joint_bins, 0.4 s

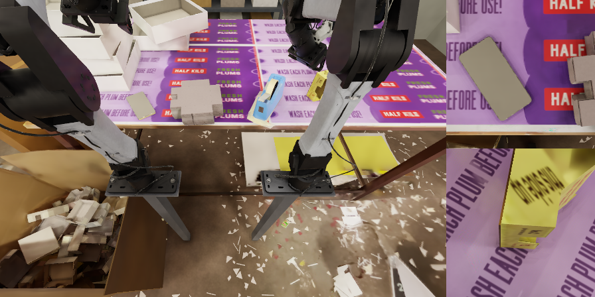R joints 3 97 79 -54 38 55, 369 -312 178, 27 -60 -76, -86 -50 9, 67. L joints 13 77 99 -83 5 11, 277 276 327, 50 2 -87, 0 -100 -2, 92. Camera -244 -1 557, 57 -1 -82, 0 -100 1

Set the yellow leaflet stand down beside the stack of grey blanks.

126 136 116 148 139 139 183 128 128 128 128 128 128 255
